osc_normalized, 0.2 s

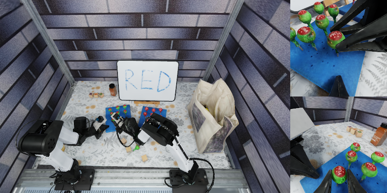R 321 132 71, 58 79 -20, 81 -57 10, 27. L 292 181 30, 54 -68 -50, -80 -60 -4, 0. Camera -142 -76 873, 64 0 -77, 0 -100 0

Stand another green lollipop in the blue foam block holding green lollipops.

[0.000, 0.005, -0.016, 0.019, -0.010, 0.000, 1.00, 0.002, -0.001, 0.000, 0.000, 0.000, 0.000, 1.00]
